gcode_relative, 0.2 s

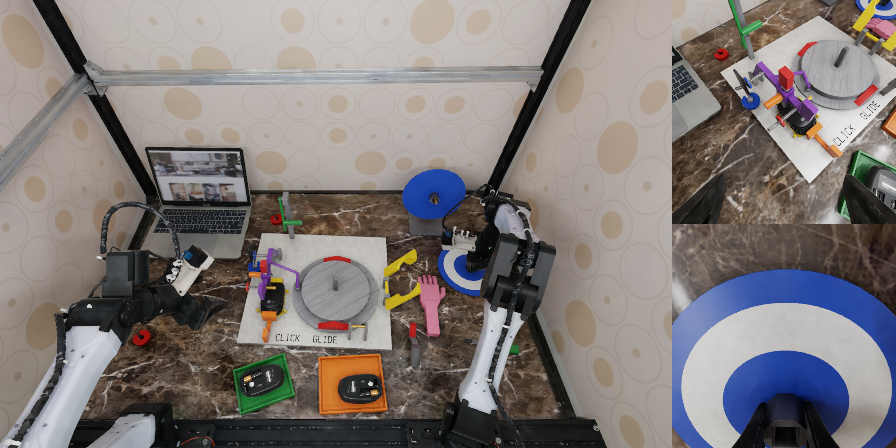R 437 -448 19, 3 9 -100, 94 -35 0, 27. L 257 221 190, 54 -51 -67, -69 -73 0, 90. Camera -135 -54 879, 65 0 -76, -1 -100 0

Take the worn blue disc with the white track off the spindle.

T1 G91 G1 X-0.6 Y-0.8 Z0.9 A0.0 B0.0 C0.0 S59.8
